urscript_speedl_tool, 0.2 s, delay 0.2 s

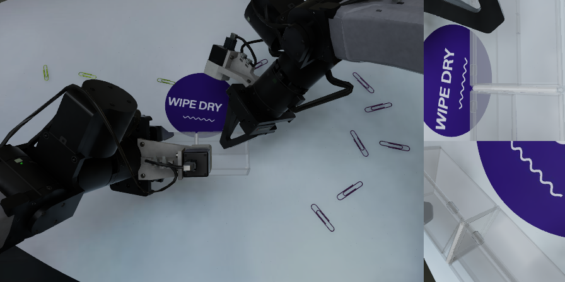R 25 521 202, -57 75 -34, 64 66 38, 0. L -66 519 193, 48 75 45, 0 51 -86, 27. Camera 567, 0 93 36, 100 0 0

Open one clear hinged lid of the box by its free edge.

speedl(in_tool([0.000, 0.000, 0.000, 0.00, 0.00, 0.00]), a=5) # right
rq_move(255) # right
speedl(in_tool([0.001, -0.028, -0.003, 0.00, 0.00, 0.00]), a=5) # left
rq_move(184) # left
